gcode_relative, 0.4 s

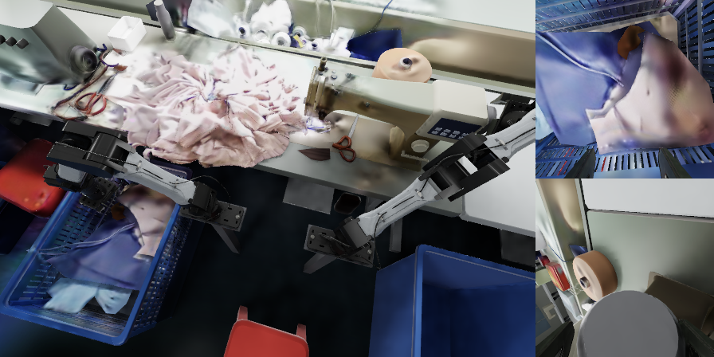R 424 -532 210, 66 11 -75, -75 0 -66, 91. L -43 621 -69, -2 18 -98, 99 -14 -4, 54. Camera -206 -34 833, 40 11 -91, 26 -97 0

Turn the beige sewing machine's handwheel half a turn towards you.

T1 G91 G1 X-0.4 Y0.2 Z0.6 A-0.1 B0.0 C0.0 S73.8
T2 G91 G1 X0.0 Y0.0 Z0.0 A0.0 B0.0 C0.0 S55.4
